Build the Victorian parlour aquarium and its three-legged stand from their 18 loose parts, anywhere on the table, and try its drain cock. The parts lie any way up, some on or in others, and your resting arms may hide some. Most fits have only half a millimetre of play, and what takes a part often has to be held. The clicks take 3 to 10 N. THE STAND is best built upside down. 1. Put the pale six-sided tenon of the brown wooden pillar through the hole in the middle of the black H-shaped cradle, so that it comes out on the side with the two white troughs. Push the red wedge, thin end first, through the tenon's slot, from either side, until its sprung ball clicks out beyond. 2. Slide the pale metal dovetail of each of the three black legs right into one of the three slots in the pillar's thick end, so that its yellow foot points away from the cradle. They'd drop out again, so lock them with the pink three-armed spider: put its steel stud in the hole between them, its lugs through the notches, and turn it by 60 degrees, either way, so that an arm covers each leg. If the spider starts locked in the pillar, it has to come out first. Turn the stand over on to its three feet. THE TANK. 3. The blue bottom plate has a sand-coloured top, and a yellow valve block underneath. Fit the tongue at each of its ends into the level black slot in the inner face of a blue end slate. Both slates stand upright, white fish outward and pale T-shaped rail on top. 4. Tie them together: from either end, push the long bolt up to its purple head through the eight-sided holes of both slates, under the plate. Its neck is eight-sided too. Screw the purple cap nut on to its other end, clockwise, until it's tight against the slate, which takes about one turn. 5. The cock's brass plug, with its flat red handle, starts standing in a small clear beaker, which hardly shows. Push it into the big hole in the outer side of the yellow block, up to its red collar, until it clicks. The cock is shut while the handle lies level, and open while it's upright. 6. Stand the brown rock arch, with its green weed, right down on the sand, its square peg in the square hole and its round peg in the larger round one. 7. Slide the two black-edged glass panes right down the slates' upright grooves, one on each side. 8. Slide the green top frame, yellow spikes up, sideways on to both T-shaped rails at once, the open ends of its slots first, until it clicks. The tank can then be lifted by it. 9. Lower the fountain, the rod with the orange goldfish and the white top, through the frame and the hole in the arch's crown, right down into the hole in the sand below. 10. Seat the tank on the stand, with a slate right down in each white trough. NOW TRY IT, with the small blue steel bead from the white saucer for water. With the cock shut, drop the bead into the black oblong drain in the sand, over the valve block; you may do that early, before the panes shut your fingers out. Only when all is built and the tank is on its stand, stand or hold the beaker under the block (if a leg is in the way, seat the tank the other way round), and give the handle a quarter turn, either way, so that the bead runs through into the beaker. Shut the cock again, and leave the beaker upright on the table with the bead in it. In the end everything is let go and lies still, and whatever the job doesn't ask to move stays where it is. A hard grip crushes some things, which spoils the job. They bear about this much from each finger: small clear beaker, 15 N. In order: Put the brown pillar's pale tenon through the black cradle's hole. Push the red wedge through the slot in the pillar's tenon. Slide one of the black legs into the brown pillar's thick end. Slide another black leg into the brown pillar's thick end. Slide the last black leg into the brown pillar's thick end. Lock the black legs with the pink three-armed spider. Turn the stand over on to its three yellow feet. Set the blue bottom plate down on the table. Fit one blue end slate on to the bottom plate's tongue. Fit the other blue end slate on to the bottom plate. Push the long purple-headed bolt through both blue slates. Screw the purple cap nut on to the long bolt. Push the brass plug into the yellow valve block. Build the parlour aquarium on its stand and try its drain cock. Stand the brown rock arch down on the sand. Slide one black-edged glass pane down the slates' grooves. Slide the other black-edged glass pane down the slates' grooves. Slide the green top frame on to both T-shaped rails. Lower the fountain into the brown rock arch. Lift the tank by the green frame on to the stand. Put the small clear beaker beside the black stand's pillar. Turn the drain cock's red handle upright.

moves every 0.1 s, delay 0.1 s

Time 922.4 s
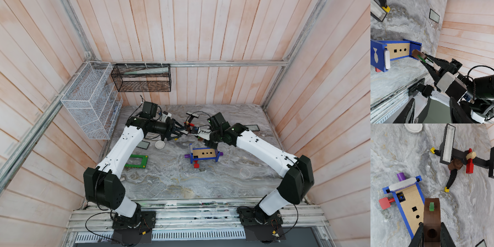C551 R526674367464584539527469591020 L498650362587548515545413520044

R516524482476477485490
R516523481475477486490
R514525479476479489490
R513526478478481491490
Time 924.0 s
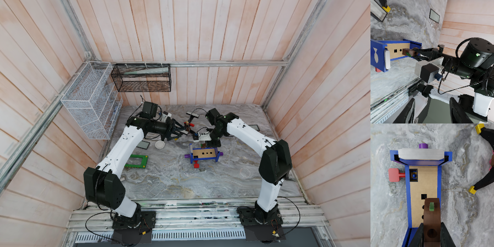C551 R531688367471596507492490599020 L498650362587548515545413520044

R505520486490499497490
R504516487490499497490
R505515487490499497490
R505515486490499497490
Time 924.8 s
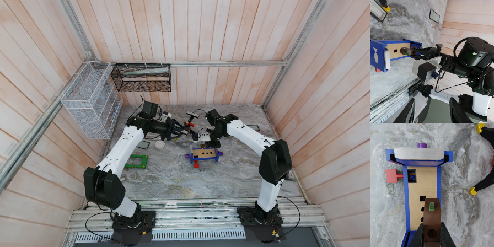C551 R530690367471595508492490599020 L498650362587548515545413520044

R506516485489499496490
R506515485489499496490
R506515485489499496490
R506515485489499496490
R506515485489499496490
R500500500500500500490
R500500500500500500490
R500496501
R501497498
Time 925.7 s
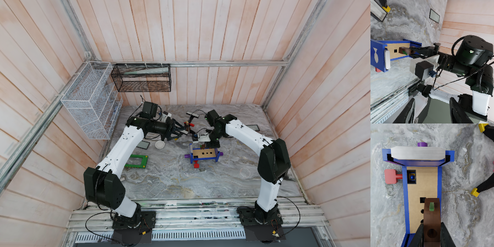C551 R530691367471595507492490599020 L498650362587548515545413520044

R502497497
R503497496
R503498496
R504500493497500498490
R506501490495500498490
R507502488494499497490
R508504486493499497490
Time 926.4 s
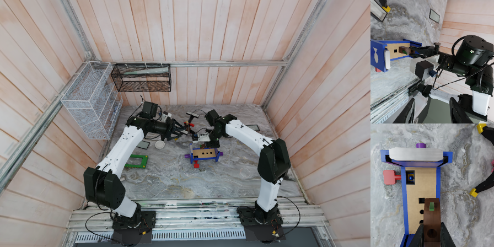C551 R530691367471595507492491599020 L498650362587548515545413520044

R508505485492499497490
R507505484491499497490
R507506485492499497490
R506505487493499497490
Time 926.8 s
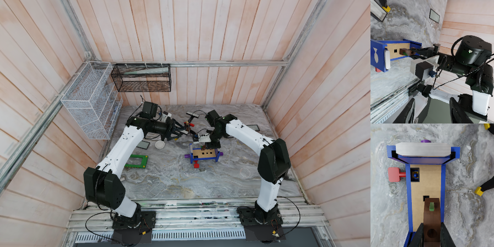C551 R531692365472596503492494600020 L498650362587548515545413520044

R505504490494499498490
R504504490494499498490
R504504491495499498490
R504504492495499498490
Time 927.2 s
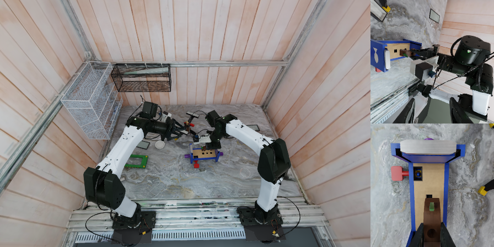C551 R531692365473596502492496600020 L498650362587548515545413520044

R503503492495499498490
R503503492495499498490
R503503492496499498490
R503502493496499498490
R503501493496499499490
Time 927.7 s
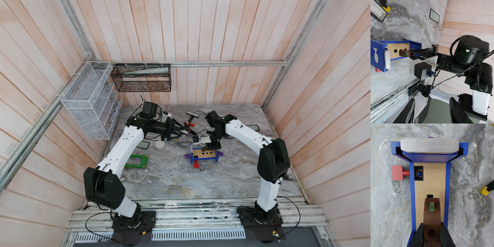C551 R532692364473596501492496600020 L498650362587548515545413520044

R503501493496499499490
R503501493496499498490
R503501493496500498490
R503501493496500498490
R503501493496500498490
R503501493496500498490
R503501493496500498490
R502501494497500499490
R501501496
R500500498
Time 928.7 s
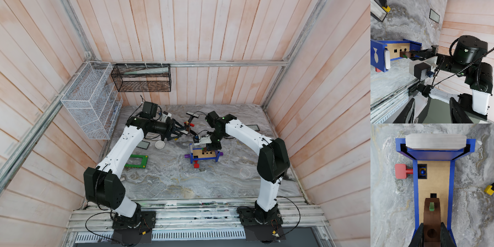C551 R532693363474597499492499600020 L498650362587548515545413520044

hold
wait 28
R500502502500501503490
R499505504499502506490
R499508504499502506490
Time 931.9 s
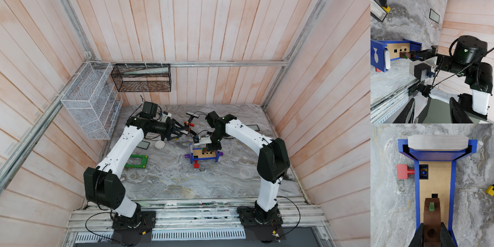C551 R532693363473596498492500600020 L498650362587548515545413520044

R499508503500501505490
R497508502501500503490
R497508501
R498508501
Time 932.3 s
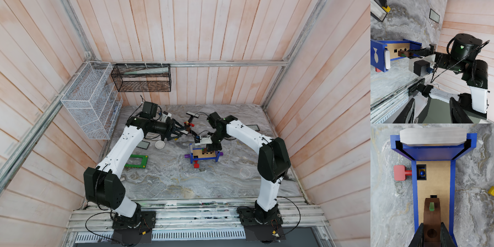C551 R533695363470595497493501600020 L498650362587548515545413520044

R498509501
R498509501
R498509501
R499507501
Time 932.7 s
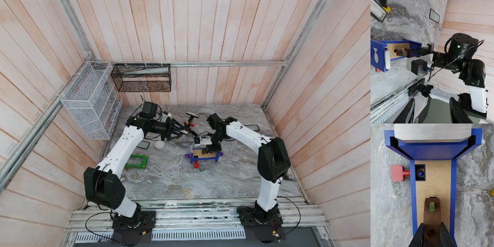C551 R532698364469595498493500600020 L498650362587548515545413520044

R499505501
R499504501
R499504500
R499504500
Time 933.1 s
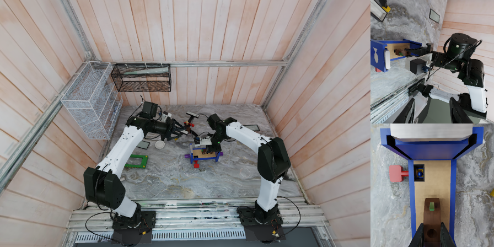C551 R532698364469595498493500600020 L498650362587548515545413520044

R499504500
R499504500
R499504500
R499503499
R499504499
R500504499
R500503499
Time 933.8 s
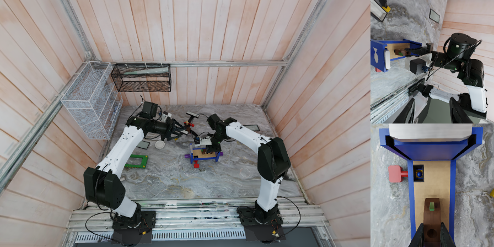C551 R532698364469595498493500600020 L498650362587548515545413520044

R500502500
R500502500
R499502500
R499502500
R500502500
R500502500
R500502500
R500502500
R500502500
R500504500
R500506500
R500507500
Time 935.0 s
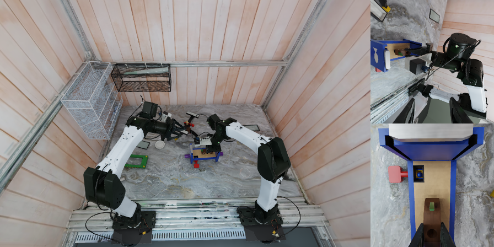C551 R532699364469595498493500600020 L498650362587548515545413520044

R500507500
R500507500
R500508500
R499506500
